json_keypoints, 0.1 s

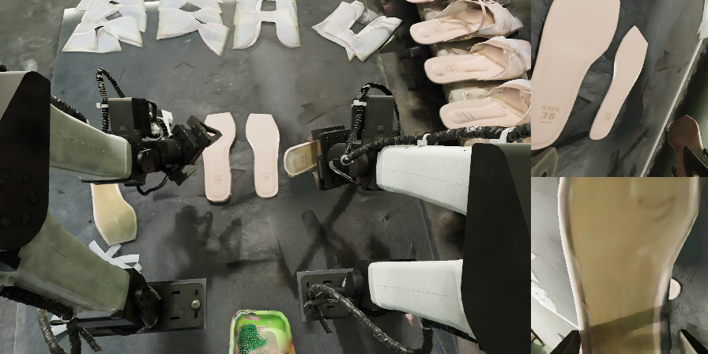R 272 -147 167, 42 29 -86, -88 -11 -46, 71. L 307 90 150, 38 -57 -73, 41 -60 69, 93. Camera 46 -8 749, 30 -5 -95, -6 -100 3
{"right": {"points": [222.4, -181.5, 270.8, 312.5, -141.7, 188.4, 232.2, -152.0, 146.2]}, "left": {"points": [261.1, 158.9, 236.7, 330.5, 56.5, 188.6, 284.0, 124.3, 110.6]}}

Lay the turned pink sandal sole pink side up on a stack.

{"right": {"points": [235.1, -160.4, 278.3, 322.5, -87.2, 224.7, 262.7, -91.2, 176.8]}, "left": {"points": [258.3, 170.8, 256.7, 328.7, 59.3, 241.0, 268.3, 92.2, 150.1]}}
